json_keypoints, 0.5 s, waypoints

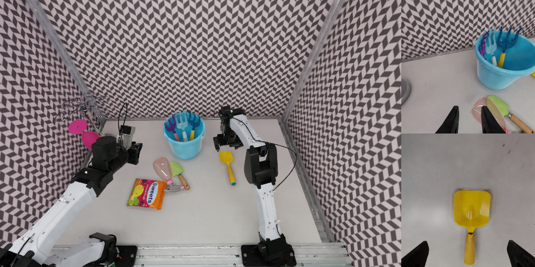R 452 -181 91, 3 3 -100, 16 -99 -2, 92. L 356 211 259, 86 -24 -46, -27 -96 0, 28. Camera -107 -58 881, 64 1 -77, 0 -100 -1
{"right": {"points": [449.1, -184.5, 210.4, 443.4, -125.8, 91.9, 461.6, -236.2, 89.1]}, "left": {"points": [253.6, 239.6, 314.1, 349.9, 187.8, 259.3, 362.7, 233.5, 259.2]}}

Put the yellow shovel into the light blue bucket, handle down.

{"right": {"points": [446.7, -189.5, 209.6, 438.9, -134.1, 89.5, 454.1, -245.5, 89.7]}, "left": {"points": [253.7, 239.6, 314.2, 349.9, 187.6, 259.2, 362.7, 233.7, 259.0]}}
